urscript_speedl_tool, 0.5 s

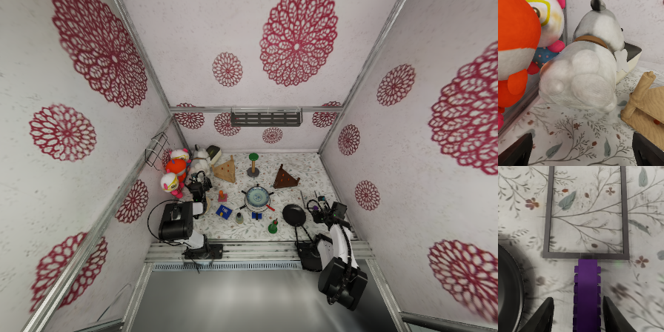R 413 853 325, -2 83 56, 100 1 2, 44. L -333 780 521, -32 29 90, 94 -4 35, 93. Camera 897, 0 77 64, 100 1 0

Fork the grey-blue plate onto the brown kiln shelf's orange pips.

speedl(in_tool([-0.006, -0.004, 0.003, 0.01, -0.02, 0.00]), a=5) # right
rq_move(168) # right
speedl(in_tool([0.000, 0.000, 0.000, 0.00, 0.00, 0.00]), a=5) # left
rq_move(0) # left
